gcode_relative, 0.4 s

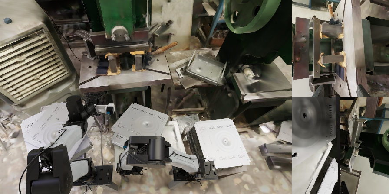R 161 -45 -19, 80 -44 -41, 38 -15 91, 4. L 347 192 159, 82 -47 -34, -39 -1 -92, 44. Camera -123 0 880, 54 -3 -84, -4 -100 1

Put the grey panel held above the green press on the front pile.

T1 G91 G1 X-9.9 Y7.4 Z-36.7 A6.9 B5.6 C6.7 S24.2
T2 G91 G1 X0.0 Y0.0 Z0.0 A0.0 B0.0 C0.0 S43.0
